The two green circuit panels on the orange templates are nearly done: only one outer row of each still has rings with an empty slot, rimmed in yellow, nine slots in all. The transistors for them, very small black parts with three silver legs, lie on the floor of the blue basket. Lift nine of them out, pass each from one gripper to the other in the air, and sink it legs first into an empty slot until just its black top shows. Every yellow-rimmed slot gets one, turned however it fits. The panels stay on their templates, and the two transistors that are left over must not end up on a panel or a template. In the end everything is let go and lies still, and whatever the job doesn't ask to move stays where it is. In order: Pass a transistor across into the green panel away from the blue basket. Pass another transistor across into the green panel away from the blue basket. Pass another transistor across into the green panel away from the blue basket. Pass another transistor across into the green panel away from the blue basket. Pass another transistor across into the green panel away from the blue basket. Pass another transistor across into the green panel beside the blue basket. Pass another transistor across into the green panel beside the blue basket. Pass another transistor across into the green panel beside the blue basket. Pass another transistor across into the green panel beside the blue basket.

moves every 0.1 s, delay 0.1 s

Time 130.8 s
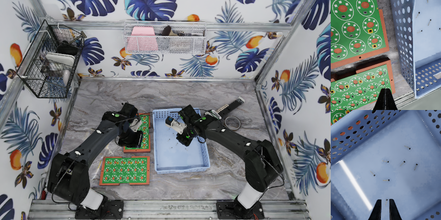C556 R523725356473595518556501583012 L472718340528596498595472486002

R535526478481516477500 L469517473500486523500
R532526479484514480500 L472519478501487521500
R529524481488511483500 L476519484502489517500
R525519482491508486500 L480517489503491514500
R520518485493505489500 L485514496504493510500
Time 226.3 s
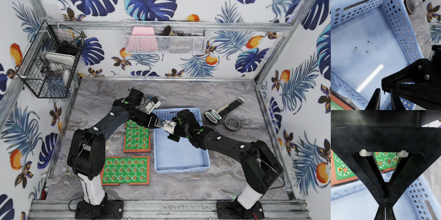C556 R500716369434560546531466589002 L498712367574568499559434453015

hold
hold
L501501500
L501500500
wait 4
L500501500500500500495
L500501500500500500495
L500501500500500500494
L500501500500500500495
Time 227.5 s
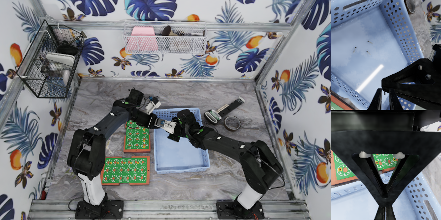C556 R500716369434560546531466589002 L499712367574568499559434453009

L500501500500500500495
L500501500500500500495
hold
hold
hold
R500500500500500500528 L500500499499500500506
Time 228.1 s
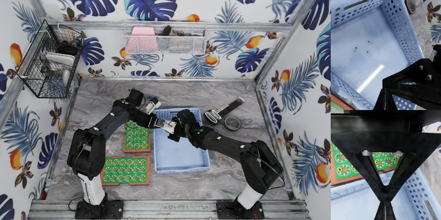C556 R500716369434560546531466589002 L499712367574568499560435453002

R500500500500500500528 L500500499
R500500500500500500517 L500501500
hold
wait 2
R503498498500500500495 L497499500
R505495496500500500495 L494496500
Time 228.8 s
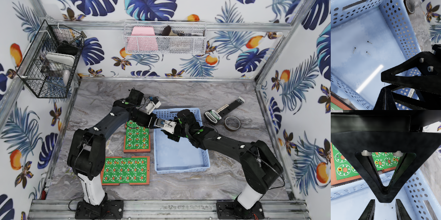C556 R500716369434560546531466589028 L499712367574567499559434453002

R509494495497501498492 L491495500496496502500
R512495494494502496492 L489493501494493504500
R514501495491502494492 L487492502490489507500
R514504497490503493495 L484491504487485509500
R515507498490503492500 L482493505486481511500
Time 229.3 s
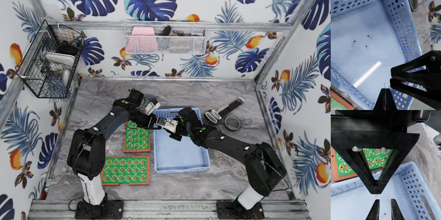C556 R503713369437564544531468590015 L498711365572569496563432463002

R515510498489503492500 L479497503484479512500
R515513499488503491500 L478500502483478513500
R515516500488504491500 L478499503484477514500
R514521500487504490500 L478498503485476514500
R514527499486504489500 L477500502485476514500
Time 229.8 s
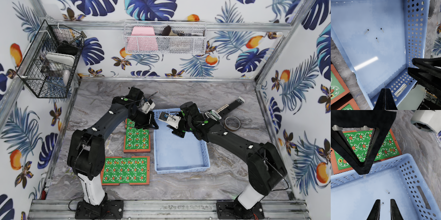C556 R508711370443571541533474591015 L494712364564577496577436492002

R514529500486504489500 L477501501486476514500
R515527500486505489500 L478500502487475514500
R515526501487505489500 L479500502488475514500
R515526501487506489500 L480499501488474514500
R515527501487506488500 L480499501489474514500
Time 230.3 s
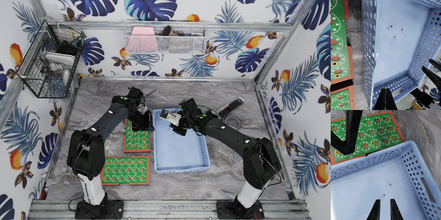C556 R511715372450580534534481592015 L489714363554584496582449524002

R515527500487506488500 L480500501489474514500
R515527500487506488500 L481501500490474514500
R515527500487506488500 L482502499490474514500
R516527500487507488500 L483502498491474514500
R516528499487507487500 L483503498491473514500
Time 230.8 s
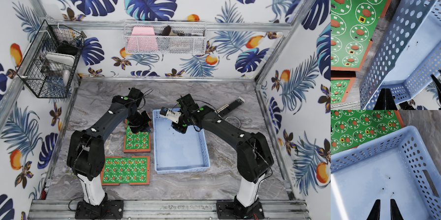C556 R513718374458586529536487592015 L485716363545589497578463550002

R516528498487507487500 L483504498492473514500
R516527498487506487500 L483506497492473515500
R516527498487506487500 L482507496492472515500
R516528498487507487500 L482509495492472515500
R516528497487507487500 L482510495492472515500
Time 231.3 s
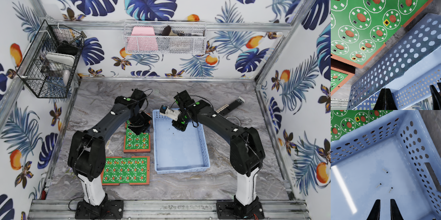C556 R516723377469593522541492591015 L483718362534594499561478576002

R516529496487507486500 L482512495492472516500
R516528496487507486500 L482513495493471516500
R517528495487507486500 L482515495493471517500
R517528494487507486500 L482517495493471517500
R517529493487507486500 L482519496493471517500
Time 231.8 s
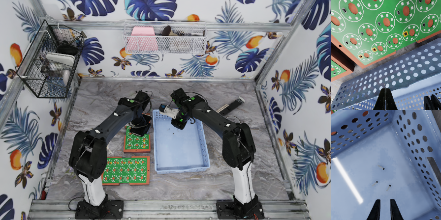C556 R518727378479597515546496589015 L482720362524597502537489592002

R516529493487506485500 L483521496493470517500
R515529492487506485500 L483523496493470517500
R514529490487506485500 L484522496495474516500
R514529488487507485500 L484521497496478515500
R513528486489505487500 L484520497497484513500
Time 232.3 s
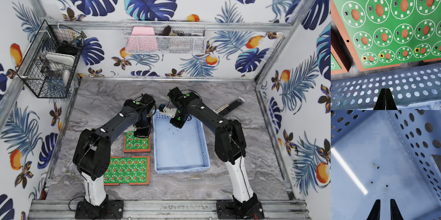C556 R519732380488599509550498586015 L481725361514599502512497599002

R512527486491504489500 L484520498497489511500
R512524486493502491500 L485518498498493509500
R510524488494501492500 L487517499498496508500
R510527488493501493500 L487517499498497508500
R509527487493501493500 L488516499498498508500
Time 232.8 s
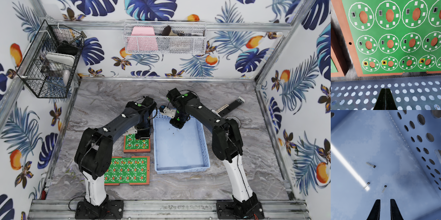C556 R521735380493600506553498585015 L480728361510599502502498600002

R509527488493501493500 L487516498498498508500
R508528488494501493500 L487515497498498508500
R508526489494501494500 L487513497498498508500
R508524489494501494500 L487511498498498508500
R508522489494500494500 L488510498498498508500
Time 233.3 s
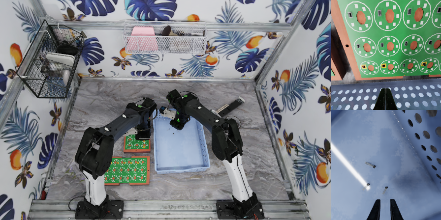C556 R521737379494600505554499584015 L480730361510599502502498600002

R508521489494500494500 L487510497497498508500
R508521489494501494500 L487510497497498508500
R508521489494501494500 L487510497497498508500
R508521489494500494500 L488509497498498508500
R508521489494500494500 L488509497498498508500
R508521489494500494500 L489508497498498507500
R508521488494500494500 L490506497498499506500
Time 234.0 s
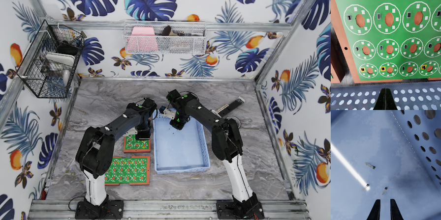C556 R521737380493600506554499584015 L479731362508600502501498600002

R508521488494500493500 L491506496498499505500
R508519490494500494500 L491506496497499505500
R506515491495500495500 L491506496497499505500
R505513492496500495500 L491506496498499505500
R505512493496500496500 L491506496498499505500
